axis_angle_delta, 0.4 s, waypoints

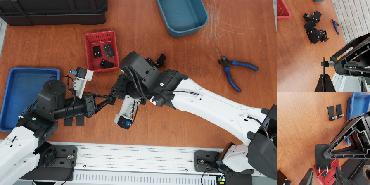R 201 66 128, 6 59 -80, 13 79 60, 38. L 184 100 109, 34 -84 -43, -33 -53 78, 2. Camera 8 4 855, 26 -1 -96, 4 -100 2

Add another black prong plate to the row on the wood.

right position: 0.2 0.3 -0.5; rotation: -0.23 -0.33 -0.91 0.8; gripper: 3.8
left position: 0.0 0.0 0.0; rotation: -0.44 -0.90 -0.01 0.1; gripper: 0.0
